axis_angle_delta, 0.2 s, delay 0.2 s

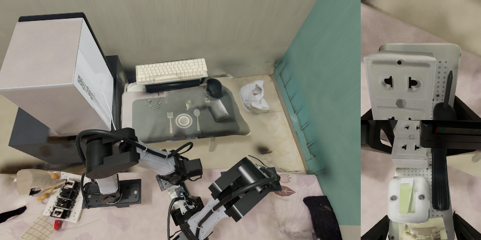R -48 3 -37, 63 21 -75, 35 -94 4, 80. L 55 41 -45, 15 5 -99, 35 -94 0, 81. Camera -199 11 869, 51 -2 -86, -8 -100 -2

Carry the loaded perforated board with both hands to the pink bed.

right position: -2.1 0.5 -8.0; rotation: -0.52 -0.81 -0.28 0.8; gripper: 7.3
left position: -1.9 1.2 -7.0; rotation: 0.28 -0.96 0.05 3.3; gripper: 7.5
